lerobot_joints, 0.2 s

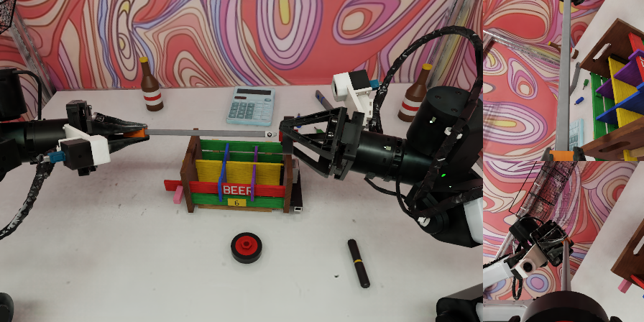R joints 17 60 15 50 -54 63, 226 -93 217, 33 94 4, 48 -13 -87, 54. L joints -3 65 29 14 66 87, 261 134 202, 31 -94 -14, -42 0 -91, 14. Camera -127 -34 495, 74 2 -68, 0 -100 -3
{"right_j1.pos": 17.2, "right_j2.pos": 60.3, "right_j3.pos": 14.7, "right_j4.pos": 49.8, "right_j5.pos": -53.6, "right_j6.pos": 63.1, "right_grip.pos": 56, "left_j1.pos": -3.4, "left_j2.pos": 64.5, "left_j3.pos": 28.7, "left_j4.pos": 13.9, "left_j5.pos": 66.4, "left_j6.pos": 87.0, "left_grip.pos": 14}

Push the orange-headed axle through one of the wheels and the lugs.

{"right_j1.pos": 18.3, "right_j2.pos": 61.0, "right_j3.pos": 14.8, "right_j4.pos": 50.6, "right_j5.pos": -52.7, "right_j6.pos": 63.1, "right_grip.pos": 14, "left_j1.pos": -3.4, "left_j2.pos": 64.5, "left_j3.pos": 28.7, "left_j4.pos": 13.9, "left_j5.pos": 66.4, "left_j6.pos": 87.0, "left_grip.pos": 0}
